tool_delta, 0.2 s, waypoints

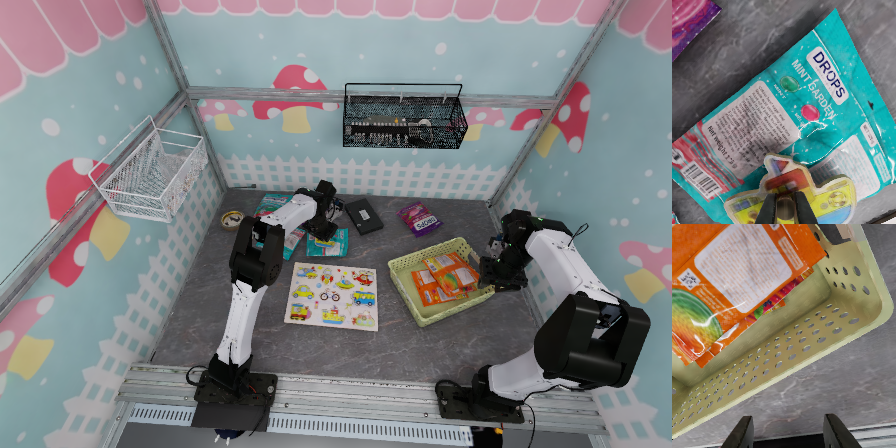R 430 689 354, 0 100 -2, 97 -1 -23, 43. L -32 780 589, 14 97 20, 82 0 -58, 11. Camera 833, 1 77 64, 100 -1 0

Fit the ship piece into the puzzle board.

R500500500500500500501 L499509459500500499495
